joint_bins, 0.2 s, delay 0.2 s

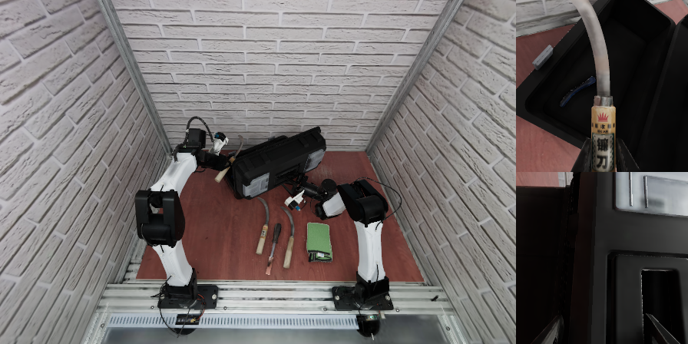R joints 15 130 54 88 -52 -88, 432 -51 146, 38 92 12, -16 -6 99, 70. L joints -2 106 92 -40 30 13, 472 201 204, 47 -53 -70, -49 -82 29, 22. Camera -129 75 878, 64 -1 -77, 0 -100 2

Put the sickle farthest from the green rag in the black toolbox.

128 128 128 128 128 128 101 120 153 163 113 133 139 0
